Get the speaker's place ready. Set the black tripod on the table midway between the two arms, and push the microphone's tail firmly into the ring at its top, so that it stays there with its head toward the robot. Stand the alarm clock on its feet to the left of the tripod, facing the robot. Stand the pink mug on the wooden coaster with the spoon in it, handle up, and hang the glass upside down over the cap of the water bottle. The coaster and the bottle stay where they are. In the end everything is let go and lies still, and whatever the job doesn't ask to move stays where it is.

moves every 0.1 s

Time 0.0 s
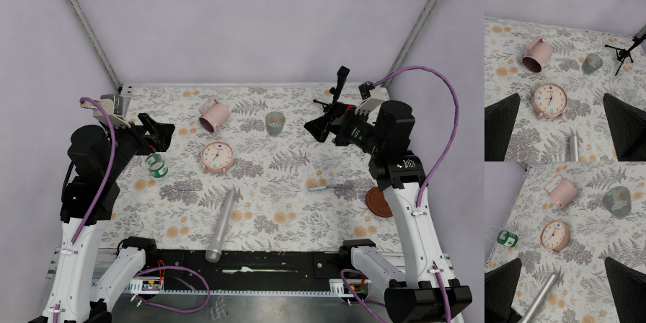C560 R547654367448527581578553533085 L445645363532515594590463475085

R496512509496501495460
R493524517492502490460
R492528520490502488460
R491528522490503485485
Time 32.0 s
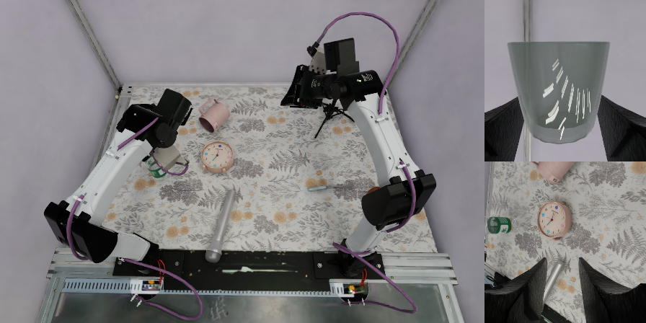C560 R529659391446562557582553521031 L422660376446565554432505427068

R501504503 L494498495498500507490
R500504503 L495497496499500506490
R500504503 L495497496499500505490
R500504503 L495498496499500505490
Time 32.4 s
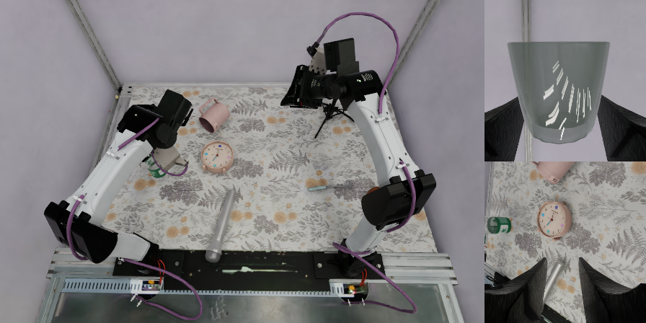C560 R529659391446562557582553521031 L422659376445564554432504427068

R500504503 L495498496498500505490
R500503503 L495498496498500505490
R500503503 L495499497498500505490
R501503503 L495499497498500505490
R500503502 L495499497498500505490
R500502502 L495499497498500505490
R500502502 L495499497498500505490
R501502503 L496499497498500504490
R501502503 L497499497498500503490
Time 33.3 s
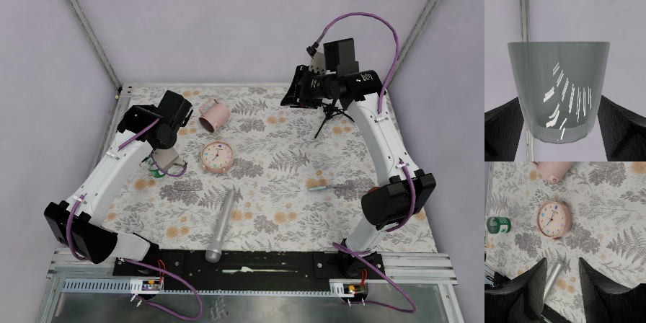C560 R529659391446562557582553521031 L421659376444563554432502427068

R500502502 L498499497
R500502502 L498499498
R500502502 L499499498
R501502502
R501502502
R500502502
R500502502
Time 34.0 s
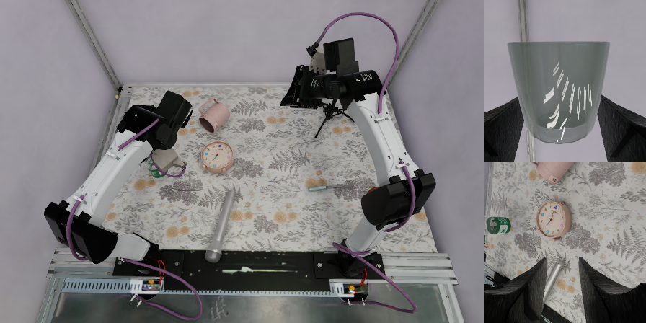C560 R529660391446562557582553521031 L421659375443563553432501427068

R500502502 L499511500500500501490
R500502502 L499522501501500502490
R500502502 L499531503
R500501502 L501532506502499501490
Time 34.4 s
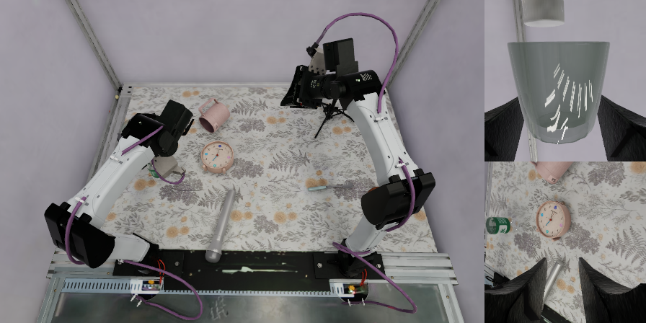C560 R529660391446563557583553521031 L419667374441562551432496426068

L503530509504499499490
L503529509505499499490
L503520507505499498490
L503517506506500498490
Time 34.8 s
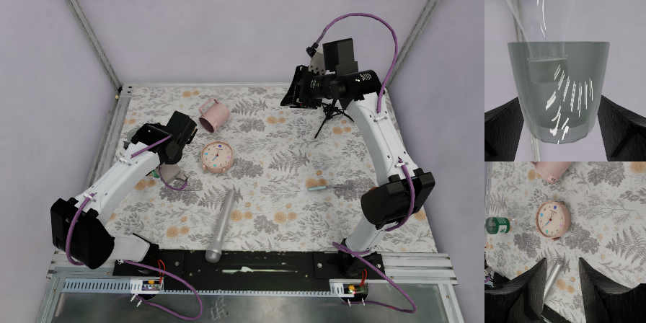C560 R529660391446563556583553520031 L419676374440562550433494426068

L503514506506500497490
L502515505505500498490
L503515505504500498490
R500498500 L503512506504500498490
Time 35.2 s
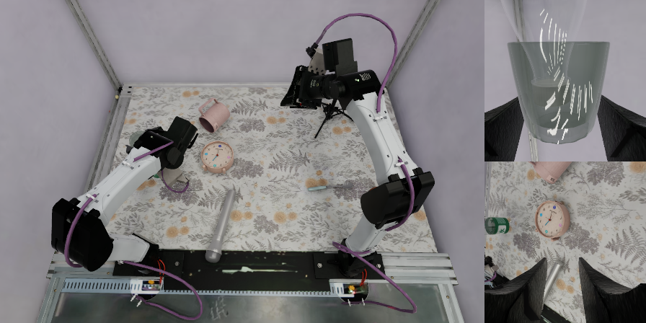C560 R529661392446563556583552520031 L419681374440561551433496426068

R500498500 L503511505503500498490
R500498500 L503509505503500498490
R500498500 L502506504503500498490
R500498500 L502507504503500499490
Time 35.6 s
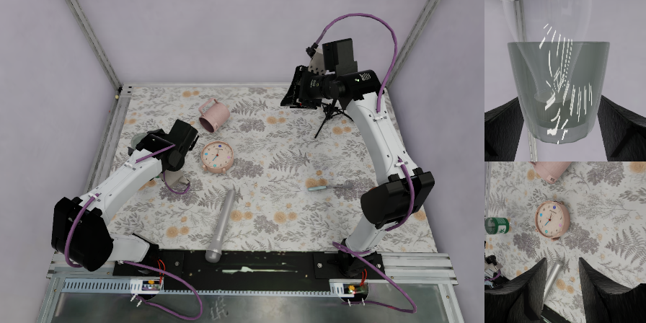C560 R529661392446563556583552520031 L420684375440561552433497426068

R500498500 L502508504
R500498500 L502507503
R500498500 L502508503
R500498500 L503510502
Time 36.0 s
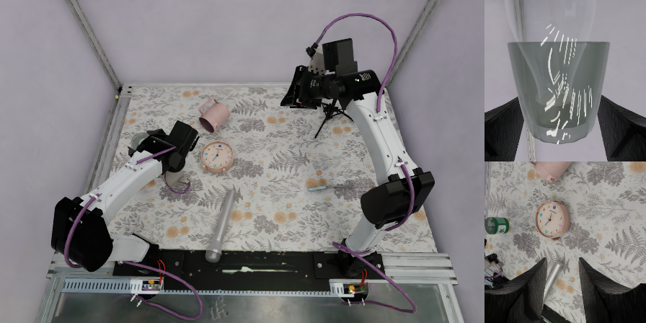C560 R529661392446563556583552520031 L419684375440559554433499426068

L503510502
R500498500 L503510501498500498490
L503510501498500497490
L503510501498500497490
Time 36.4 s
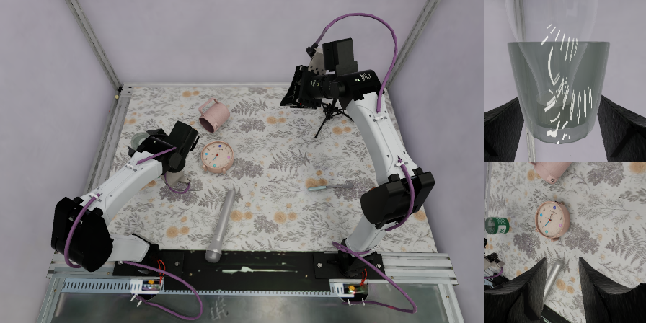C560 R529660392446563556583552520031 L419684376439558554433499426068

L503510501497501498490
L503510501497501498490
L503510501497501498490
L503510501498500497490
L503510501498500497490
L503510501498500497490
L503510501497501498490
L503510501497501498490
L503509501497501498490
L503509501498501498490
L503509501498500497490
L503509501498500497490
L503509500497501498490
L503509500497501498490
L503510500497501498490
L503509500497501498518
L503510500497501498518
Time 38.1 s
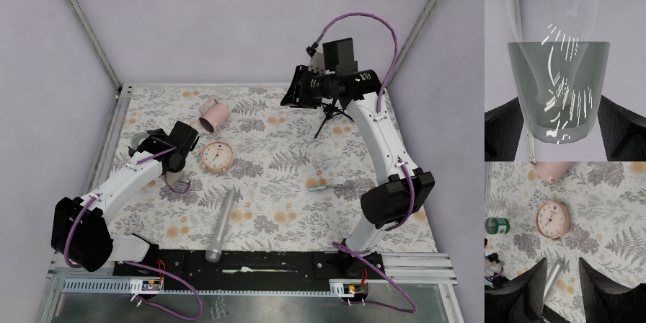C560 R529660392446563557583552520031 L419684376439558554433500426076

L503509500497501498517
L503509501497501498500
L507500496498500498500
L512491492499500499500
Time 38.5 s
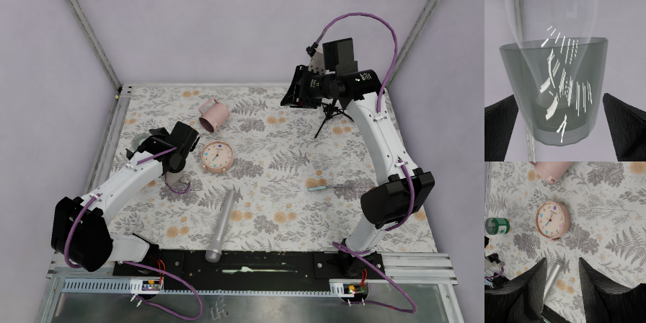C560 R529660392446563557583552520031 L419684375439558554433499426085

L516483487500499498500
L516474486502498497500
R493504502504497494493 L512474487503494494500
R487508505509494489493 L509478486502491492500
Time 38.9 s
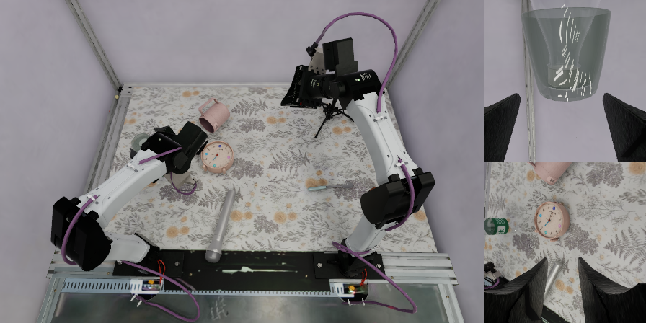C560 R529660392447563557584551521028 L426677372442559556433504426085

R483512508513491484495 L507486489503488487500
R477514510516489482500 L506493491503486483500
R476517514517489480500 L505499492503485478500
R478520516517489480500 L506502494504485475500
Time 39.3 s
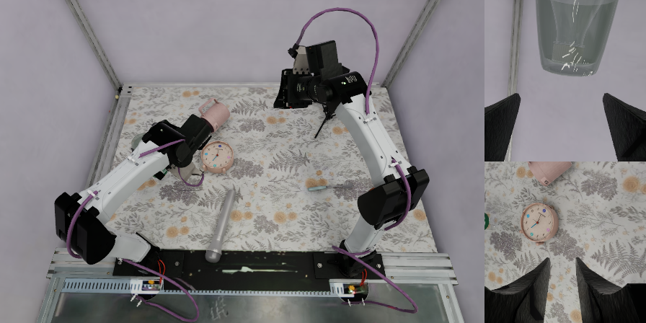C560 R523662393450563560587533537025 L428673370444563554443517420085

R479522517517490479500 L506503494504484473500
R480524516517490479500 L507504495504484472500
R480524516517490478500 L507504496504483471500
R479523515517490479500 L508505497504484471500
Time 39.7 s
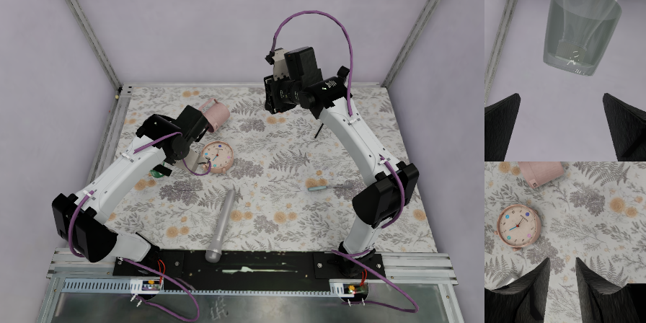C560 R516666395455562564586510551025 L429672369453572551459534415085

R479522516518490479500 L509505497504484471500
R479523516518490479500 L510504498505484471500
R479522516518490479500 L511503498505484471500
R478521516518490479500 L511503498505484470500
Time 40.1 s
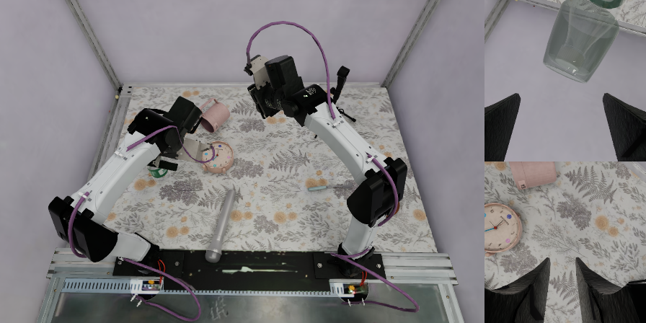C560 R510671398458560568578486560025 L430672369462578549481545413085

R478520515518489479500 L512502499506484470500
R478520515518489479500 L512501499507484469500
R478520514518490479500 L514498500508484469500
R478520514519490479500 L515495501510485468500
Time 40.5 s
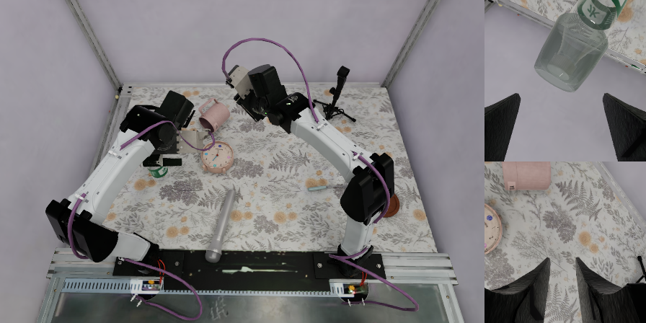C560 R504675402461557572566462565025 L430674368472584547504550414085

R477520513519490479500 L515492502511485467500
R477519513519490479500 L516492503511485467500
R477518513519490480500 L516491504511485467500
R477518513519490480500 L518491505511485467500
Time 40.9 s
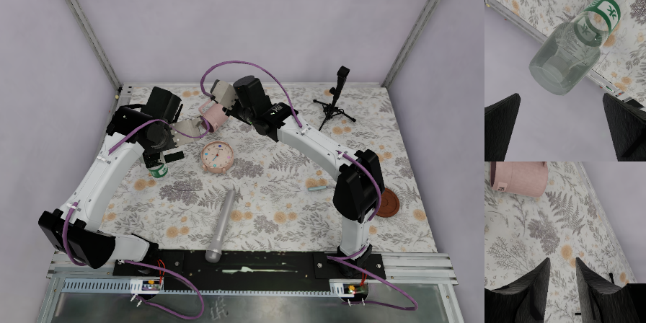C560 R497679405463552577548440564025 L431673367484585550529552420085

R477518512519490480500 L519491506511485467500
R477517511519490480500 L519490506512485467500
R477517511519489480500 L519491506512486468500
R476517510519489480500 L518492506511486468500
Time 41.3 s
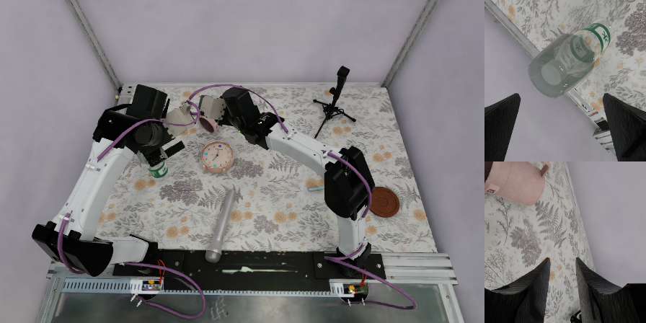C560 R492683407463547580530425559025 L432671367494583556551551430085

R476517510519489480500 L518495506510486468500
R476517509519490480500 L518496507509486468500
R475517507518489480500 L519495508510487468500
R476517507518489480500 L520494508510487468500
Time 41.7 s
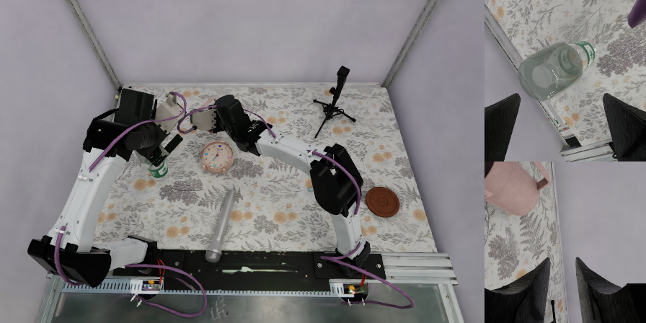C560 R484688411461541582505412546025 L433671366505578562574540445085

R477517507518490481500 L520492508511487468500
R477518508517490481500 L520490509512487468500
R478521511514491483500 L519489510512487468500
R479522514511491486500 L518488510512488468500
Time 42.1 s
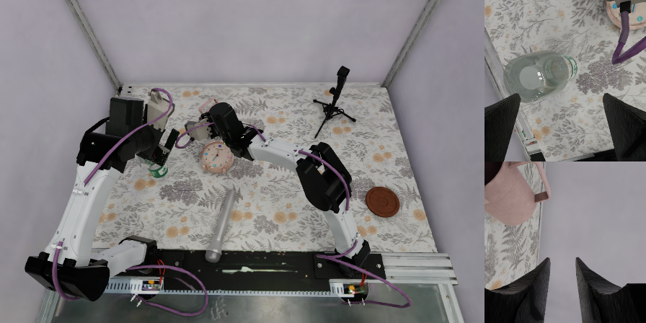C560 R479694415460538583484407534025 L435671366512571570589524460085

R482519517507493490500 L517487511511490472500
R483511519505494495500 L517488511510493476500
R487505519504495499500 L517488511509495480500
R490502513502496500500 L514490510507498484500
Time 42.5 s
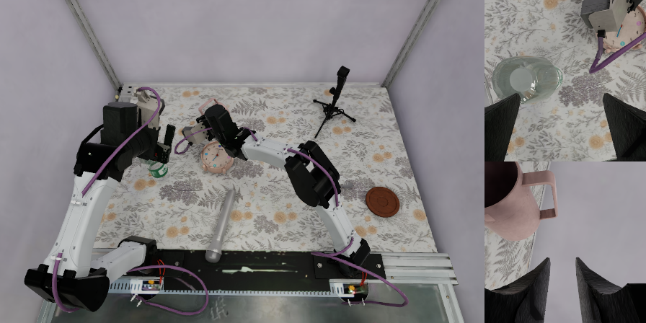C560 R474699419458538582474408529025 L437670366515564575595511471085

R495506512 L512490509506499487500
R496507512 L511490509505500489500
R496510511499498501500 L511491508505501490500
R497512510 L510491508505501491500
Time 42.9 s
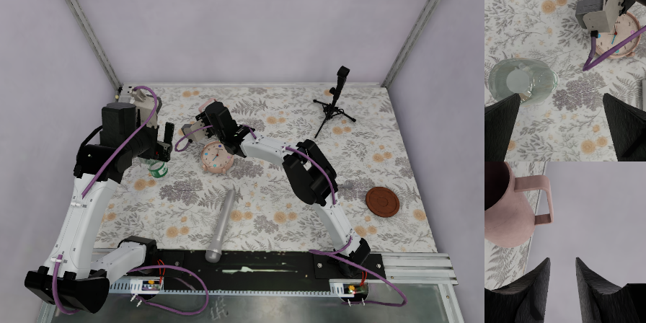C560 R473699422456537582474408528025 L438670366516562576596507474085

R498512509498499500500 L510492507505502491500
R498511508498499500500 L509491507505502492500
R497512508 L509491507505502493500
R498512506497499499500 L509491507504503493500
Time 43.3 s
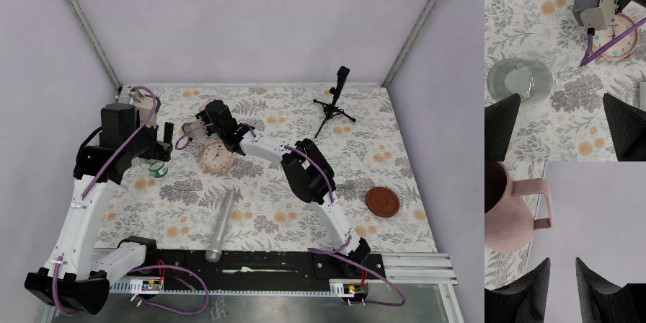C560 R472700425455537581474408528025 L438670366517562577597505475085

R499512504497499499500 L509492507504503494500
R500511502497499499500 L509492507504503494500
R500509501 L509492507504503494500
R501508501 L509492507504503494500
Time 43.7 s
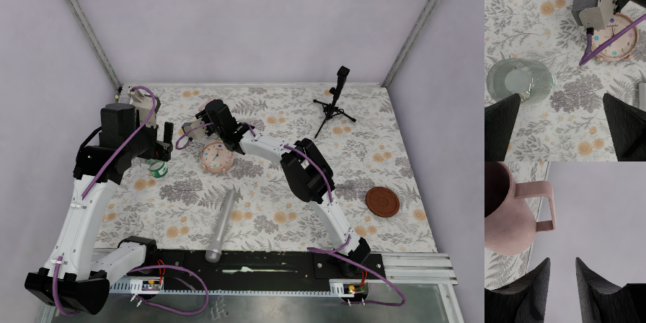C560 R472701425455538580473408529025 L438670366517562577597505475085

R501508501 L509492507504503494500
R501507501 L509492507504503494500
R501508501 L509492507504503494500
R501507501 L508493506504503495500
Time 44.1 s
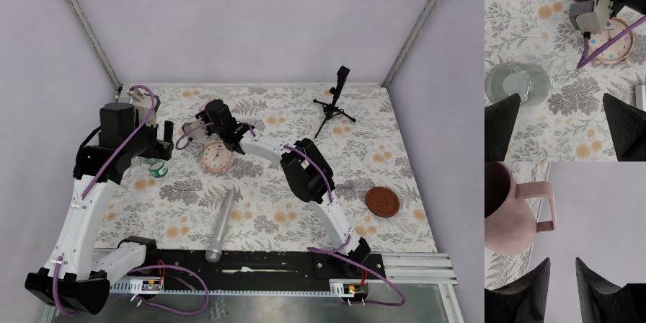C560 R472701425455539580473408529025 L439669367519560578597502474085

R501508502 L506495504503502496500
R501507501 L504497502
R501507501 L502499501
R501507501
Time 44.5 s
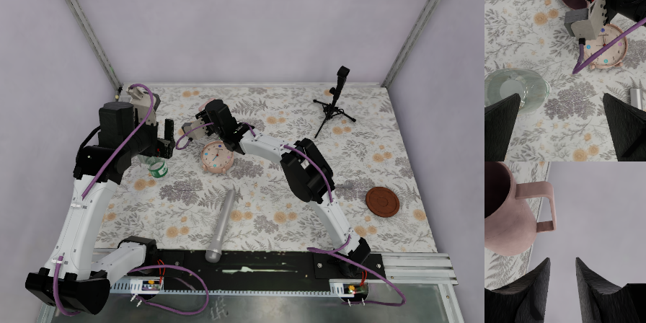C560 R472701425455539580473408529025 L440668368521558579596501473085

R501508502
R501507501
R501507501
R501507501
R501507501
R501507501
R501507501
R500506501
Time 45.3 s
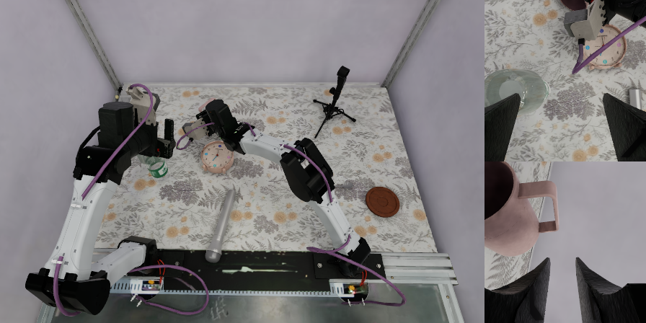C560 R472702425455539580473408530025 L440668368522557579596500473085

R500504500
hold
hold
R500498499
hold
R500498500
R500498500
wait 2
R500498500
R500498500
R495503508
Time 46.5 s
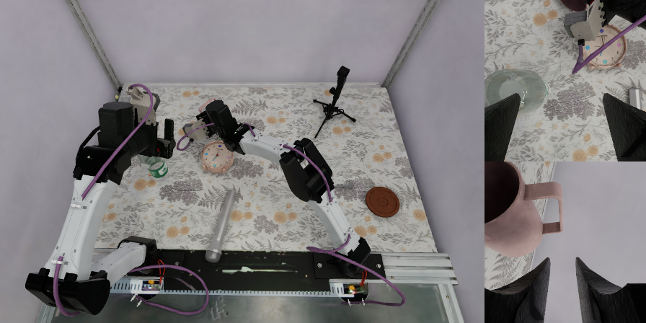C560 R472703425455540580473409530025 L440668368522557579596500473085

R490507517501501501500
R486511524
R488518524
R490519520
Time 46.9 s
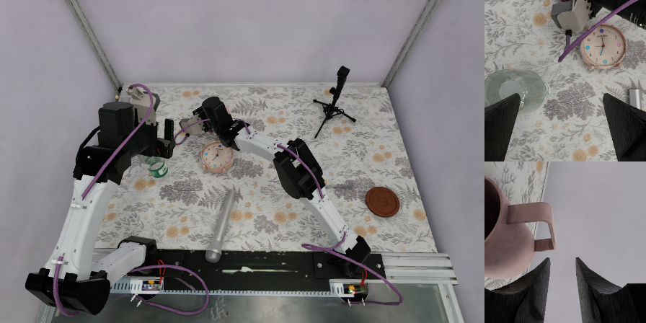C560 R468706433455537581475408529025 L440668368522557579596500473085

R491515518
R491510514
R493507511
R495507506
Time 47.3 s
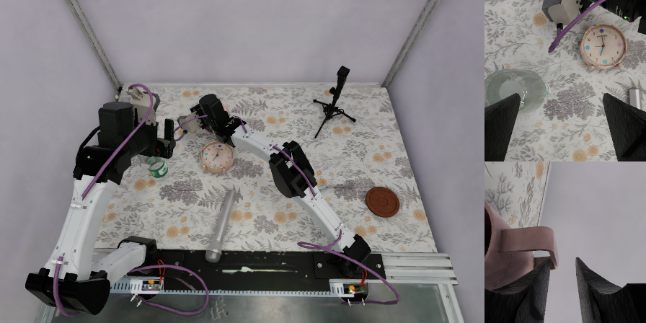C560 R465708438455537581475408529025 L440668368522557579596500473085

R497507504
R499506502
R499504501
R500503500
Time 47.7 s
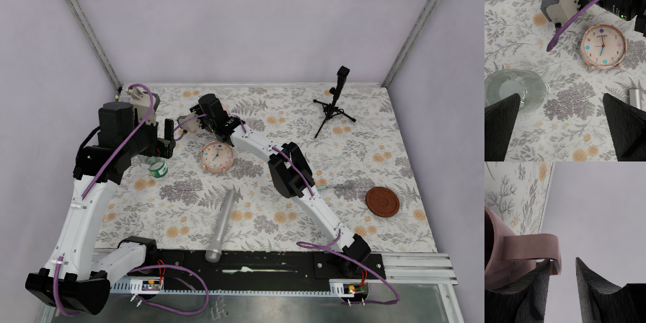C560 R465709439455539581474408530025 L440668368522557579596500473085

hold
hold
hold
R500501500500500500474
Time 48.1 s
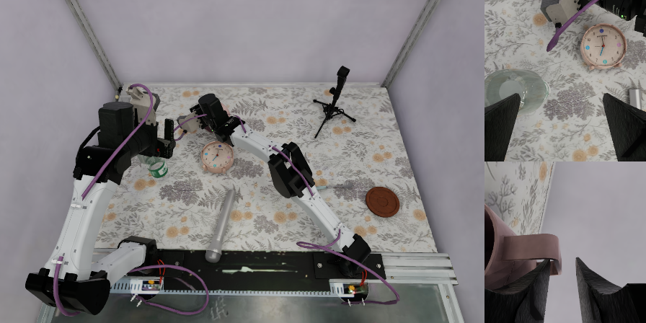C560 R465710439455539581474408530020 L440668368522557579596500473085

R500501500500500500474
R500501500500500500485
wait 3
R500488500
R500477500
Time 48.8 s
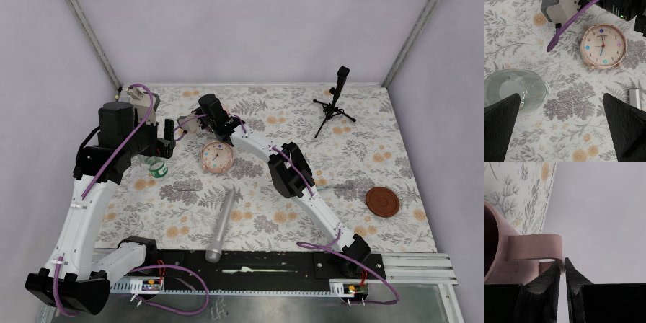C560 R465710439455540580474409531004 L440668368522557579596500473085

R500471500
R500466500
R500473500
R501482499
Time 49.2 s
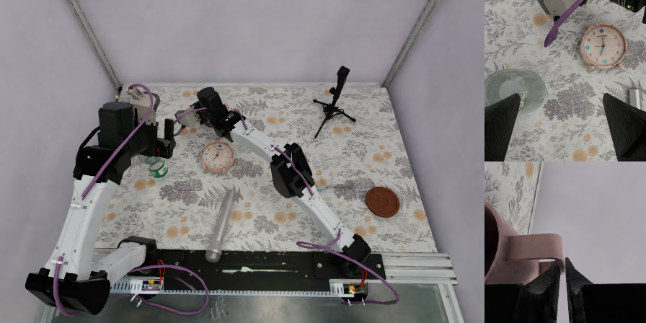C560 R465702439455539581474408530004 L440668368522557579596500473085

R501489499
R501494499
R500496500
R500494500
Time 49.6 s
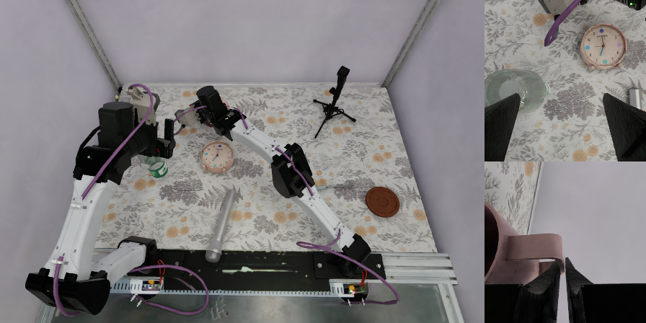C560 R465702439455540580473409531004 L440668368522557579596500473085

R500493500
R500492500
R500492500
R500492500
R500492500
R499492500
R499492500
R499492500
R500492500
R500492501
R499492500
R500492500
R499492500
R500492500
R499492500
R499492500
R500492501
R500492500
R499492500
R499492500
R500492500
R516478491501504506496
R532463482501507511496
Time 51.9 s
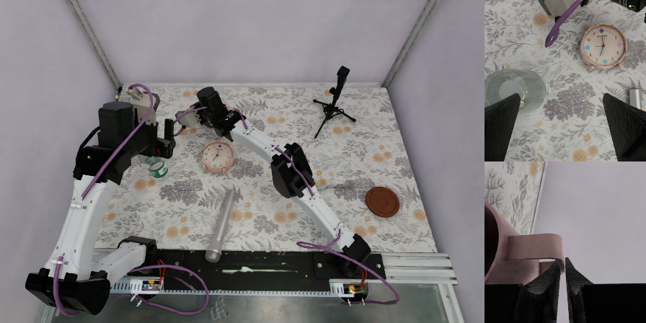C560 R467707437457544579472410534004 L440668368522557579596500473085

R547446473501510516496
R534420484507509519496
R521420496510508518496
R523424495511509519496
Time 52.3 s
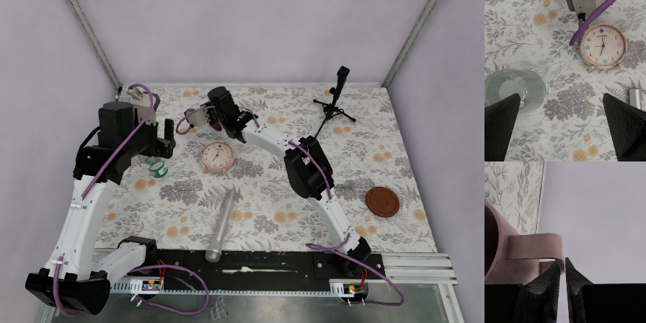C560 R476696431457540581483408536004 L440668368522557579596500473085

R532448485506510516496
R542455477503511516496
R543444479505512518496
R544440481508513521496
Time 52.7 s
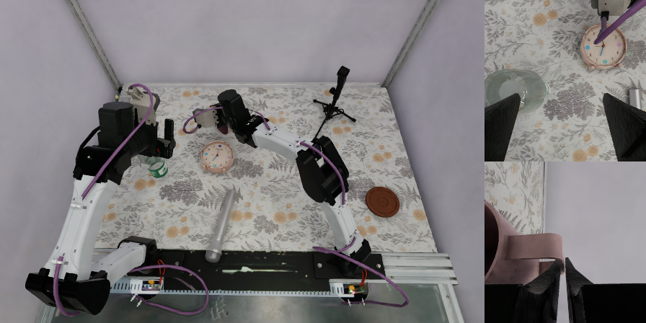C560 R486693424461540583493409540004 L440668368522557579596500473085

R544446480508513521496
R545458479507513520496
R544469478506512520496
R545475478505513520496
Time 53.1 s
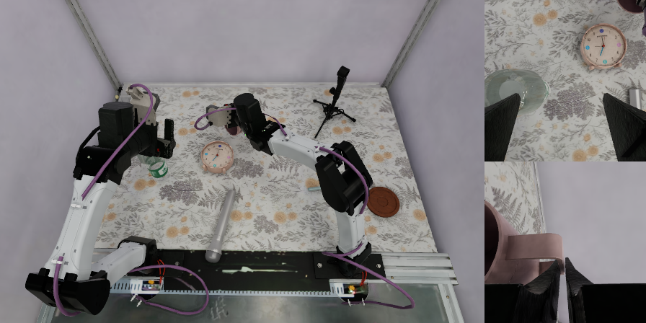C560 R499688417465534587509409540004 L440668368522557579596500473085

R545478478505513520496
R534474484506511517496
R534474484507511518496
R536476483507511518496
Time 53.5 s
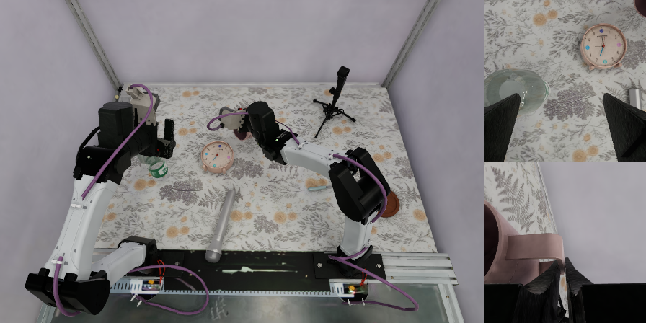C560 R509689411469531590523411539004 L440668368522557579596500473085

R543482478506512519496
R535480484506510516496
R535478484507510517496
R535480482507510518496
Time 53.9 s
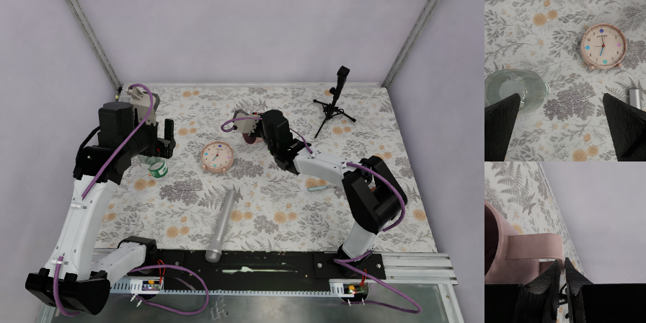C560 R519690406474528592536414536004 L440668368522557579596500473085

R542486477505512518496
R534484482505510515496
R534483484506511516496
R535486482506511517496
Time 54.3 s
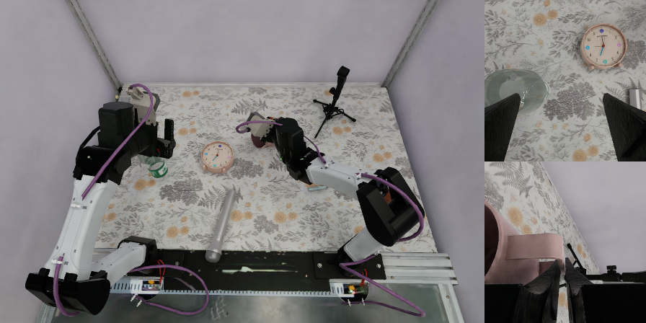C560 R529690400479525594548418533004 L440668368522557579596500473085

R543493477505512517496
R535490482505510514496
R534487483505510515496
R534489482505510516496
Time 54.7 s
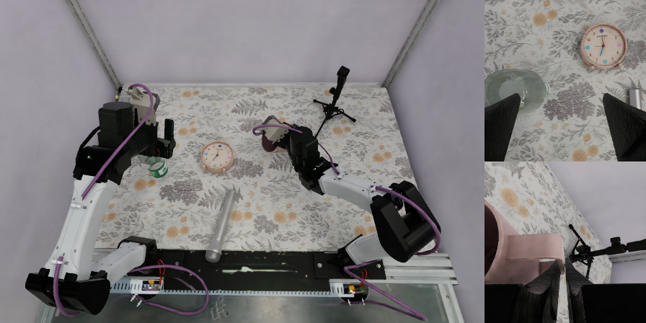C560 R539691394485523596558424528004 L440668368522557579596500473085

R541495477504511517496
R533495481504509514496
R532494482504509514496
R533496481504509515496
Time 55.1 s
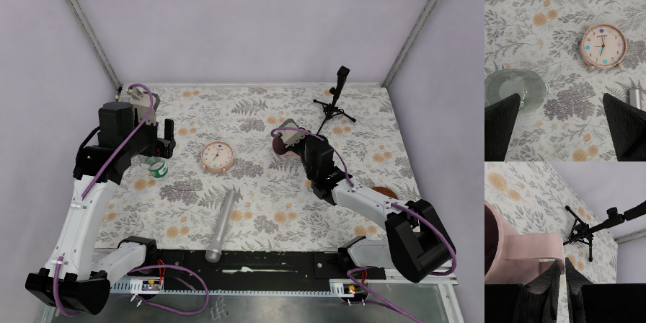C560 R550692388491521597569431522004 L440668368522557579596500473085

R540501477503510516496
R531499481503508513496
R528501481502507513496
R528506480500506513496
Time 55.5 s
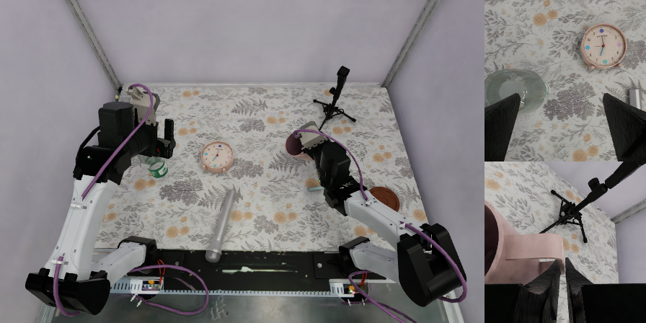C560 R561691382499517598579439512004 L440668368522557579596500473085

R536512475498507514496
R529510479499506511496
R527510479499505511496
R526514479498504512496
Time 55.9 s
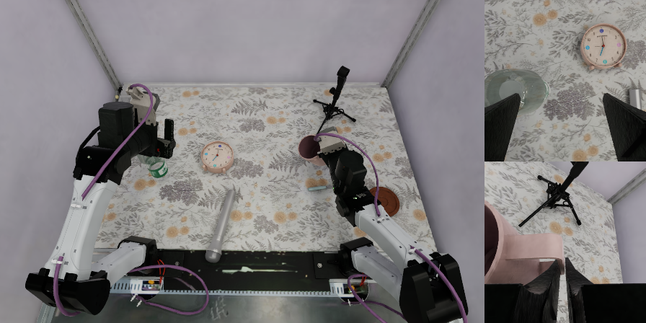C560 R572692376505517598585448504004 L440668368522557579596500473085

R532518475497505513496
R526514480497505511496
R522514480497503511496
R522517480496503512496
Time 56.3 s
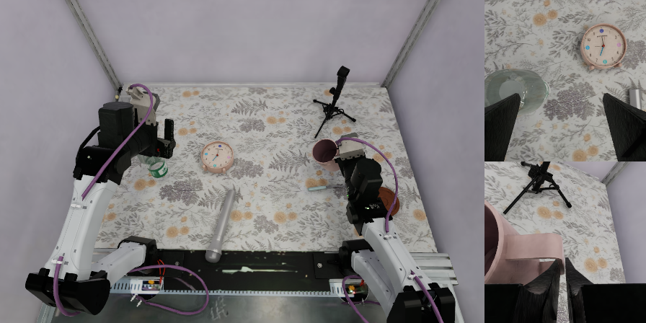C560 R583693370512517598590457497004 L440668368522557579596500473085

R529520476496504514496
R522517480497503511496
R518518481497501512496
R518520481496500513496
